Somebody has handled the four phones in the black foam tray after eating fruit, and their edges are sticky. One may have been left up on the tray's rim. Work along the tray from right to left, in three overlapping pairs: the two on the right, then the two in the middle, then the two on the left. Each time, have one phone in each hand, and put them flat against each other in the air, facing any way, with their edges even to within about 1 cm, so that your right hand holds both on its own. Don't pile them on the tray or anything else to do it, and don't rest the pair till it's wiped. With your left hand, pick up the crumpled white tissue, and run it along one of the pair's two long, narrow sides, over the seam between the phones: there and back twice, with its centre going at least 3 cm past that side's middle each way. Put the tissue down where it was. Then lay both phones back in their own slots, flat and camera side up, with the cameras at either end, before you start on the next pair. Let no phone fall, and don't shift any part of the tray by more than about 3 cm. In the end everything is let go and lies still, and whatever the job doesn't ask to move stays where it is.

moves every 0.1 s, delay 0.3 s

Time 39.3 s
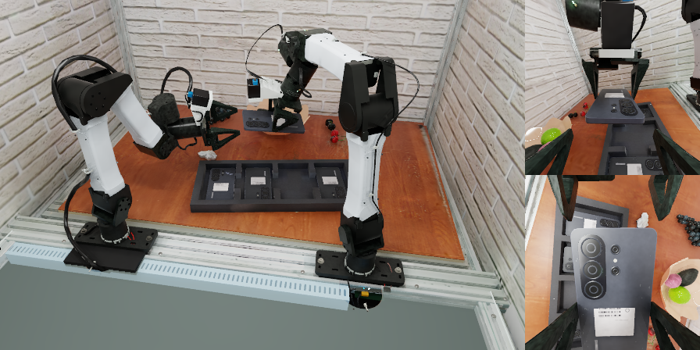C537 R507624478459590517489476596078 L485621476599490510512522403092

L521504503
L521503502
L513502501
L506501501
hold
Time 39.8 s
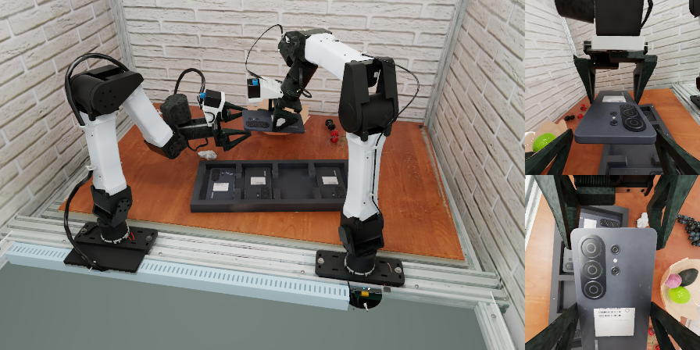C537 R507624478459590517489476596078 L493623477599490509511522403092

hold
hold
hold
hold
L501500499500501500460
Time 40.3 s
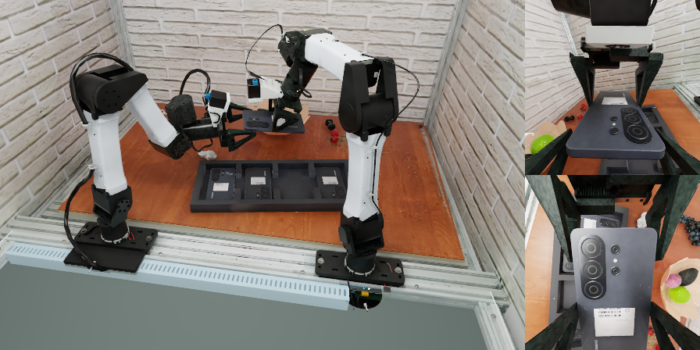C537 R507624478459590517489476596078 L494623477599490510512522403092

L501500499500501500460
L500500500500500500460
L500500500500500500460
L500500500500500500460
hold
hold
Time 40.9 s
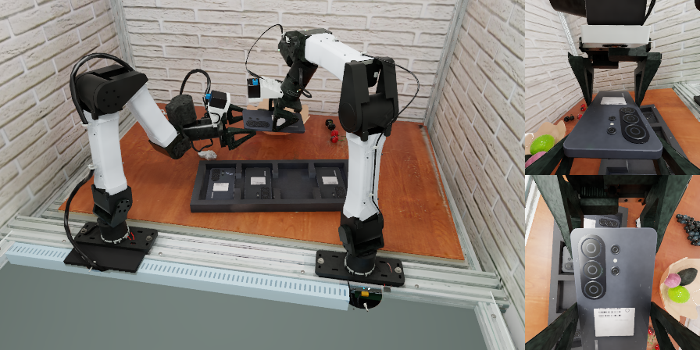C537 R507624478459590518489476596078 L494623477599491510512522403078

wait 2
R500501500500500500514
R500501499500500500514
R502497495498500499513
R504493491497500498500 L500495499
R512486491498498499500 L497491501503499498490
R519483492499496499500 L495491504503498497490
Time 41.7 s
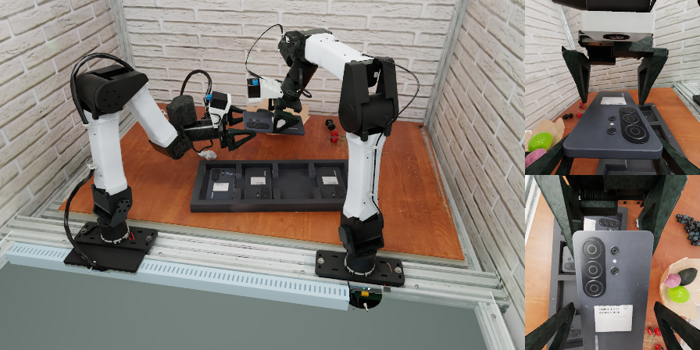C537 R507624478459590518489476596091 L495626477599493510511519403078

R533489497498501499500 L483491519503493498490
R542494501497506500500 L471491533504488498490
R542510505493522501500 L455491549504482498490
R538522509489535501500 L445491555504479498490
R531536506486543502500 L450491546504482498490
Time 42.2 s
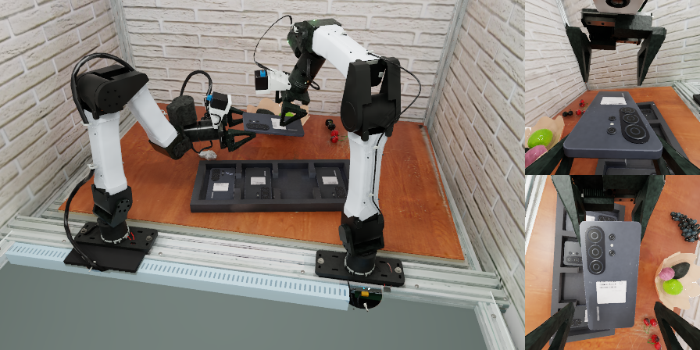C537 R516618479460590520492475597091 L492626481599493514516519403078

R529544507485548501500 L457490536504485498490
R531547506486551501500 L475490519504491498490
R534544506488553500500 L486490509504496499490
R535543504491555500500 L494490502504499499490
R534542502493555500500 L496490501504499499490
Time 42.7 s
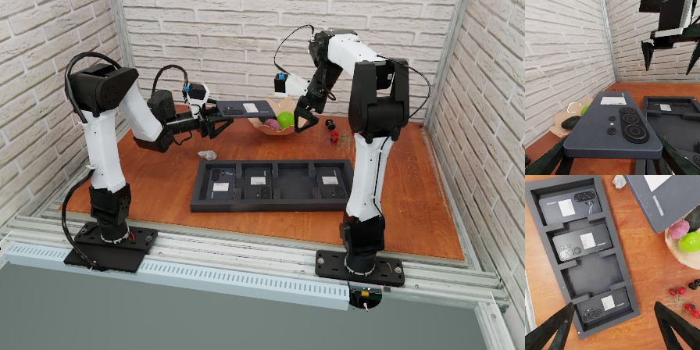C537 R529629480470593522538491592091 L473626500592493539539519410078

R535542498494555501500 L496491500504499499490
R535541498496556501500 L497490500504500499490
R536541495497555501500 L497490500504500499490
R534540493499553500500 L497490500504500499490
R528539493501541499500 L497491500504500499490
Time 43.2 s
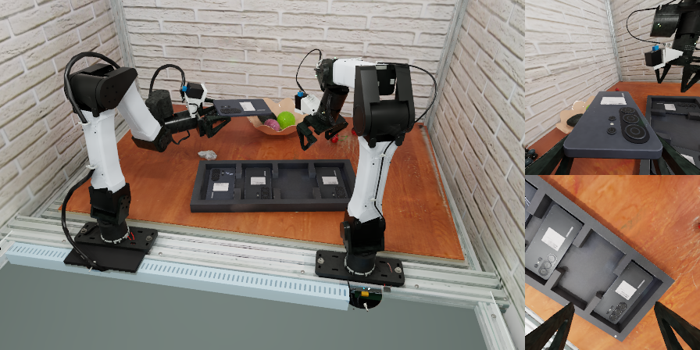C537 R541646478485596524586500550091 L473626501592493539540519410078

R522538495502529498500 L498491499504500499490
R516539496501517498500 L499491498504500499490
R511540495499510498500 L500491498504500499490
R508529497499506498500 L500493498503500499490
R506521498498504498500 L500496499
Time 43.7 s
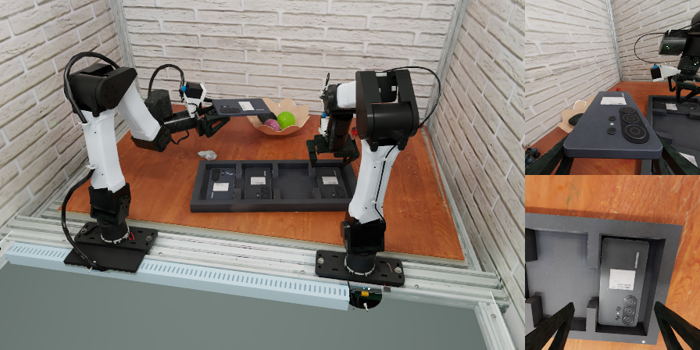C537 R550661473497597525600502507091 L472626501591493540541520411078

R506514499498503498500
R506514497498502497500
R506514496497502497500
R506514495496502497500
R505513494496502498500
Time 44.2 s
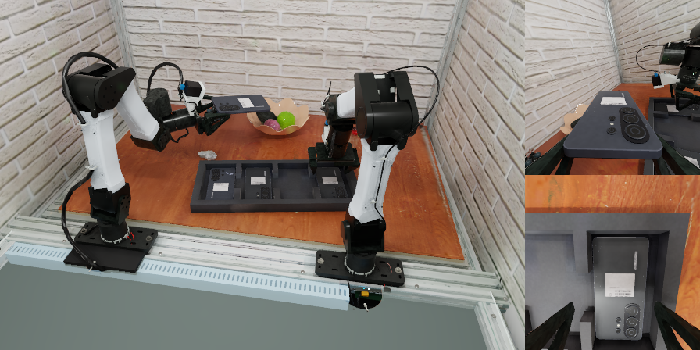C537 R550665474497596527600502503091 L472624501591491540541522411078

R503508496497501498500
R502503497
hold
hold
hold
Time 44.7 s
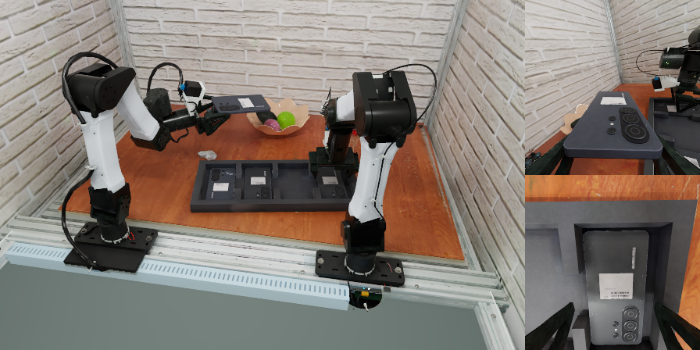C537 R552668473500597524600500501091 L472624501591491540541522411078

hold
R500505502501500501500
R500510503
R500514502
R500515500500499501500
R500512501
R500510502
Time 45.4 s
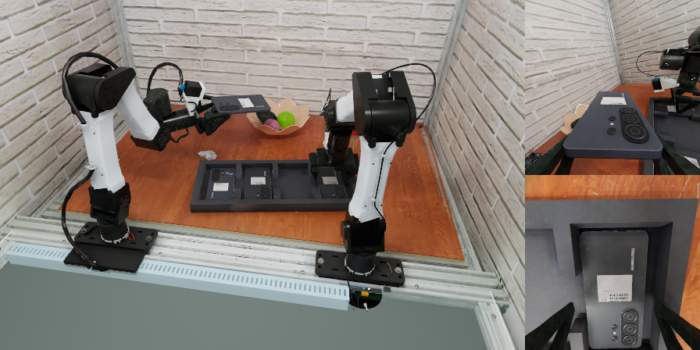C537 R552671473500597524600499501091 L472624501591491540541522411078

R499506503
R499503502
R499501502
hold
hold
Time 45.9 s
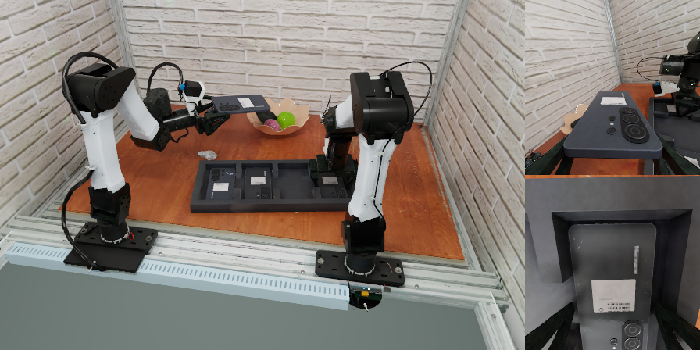C537 R552674472500597524600499501091 L472624501591491540541522411078

hold
hold
hold
hold
hold
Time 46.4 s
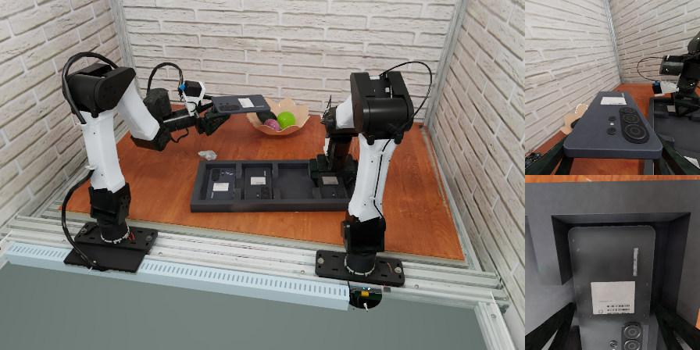C537 R552674473500597524600500501091 L472624501591491540541522411078

hold
hold
hold
R500500500500500499460
R500500500500500499460
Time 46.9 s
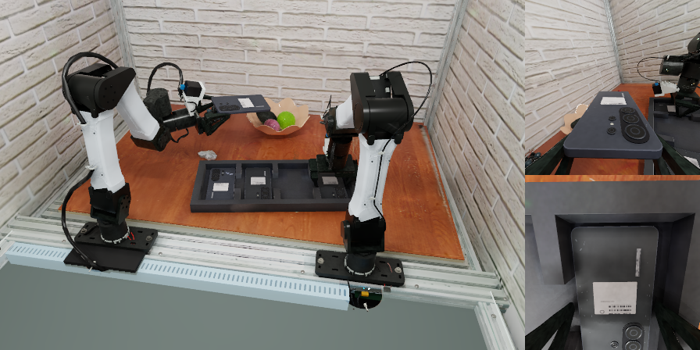C537 R552674473499597524600500502091 L472624501591491540541522411078

R500500500500500499460
R500500500500500500460
R500500500500500500460
hold
hold
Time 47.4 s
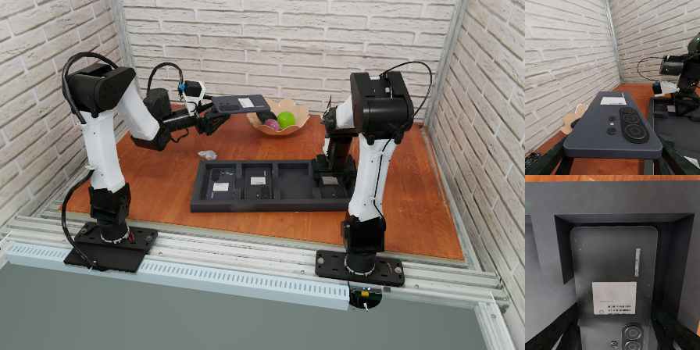C537 R552674473499597524600500502078 L472624501591491540541522411078

R500499500
R500498501
R500495502499500500490
R500491502498500500490
R501483500497500500490
R501476498495500499490
R499462501496496499490
R497450503498492499490
R487443510501478500490
R477439514504465501490
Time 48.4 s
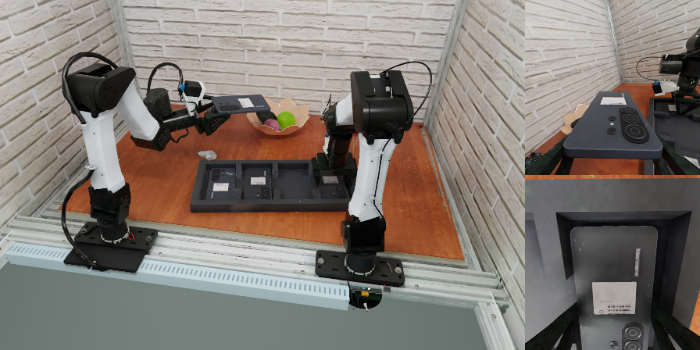C537 R552671472500598519600500502078 L472624501591491540541522411078

R467438515506454502490
R460440512506448503490
R458444506506446503490
R458448501506446502490
R457451496506446502490
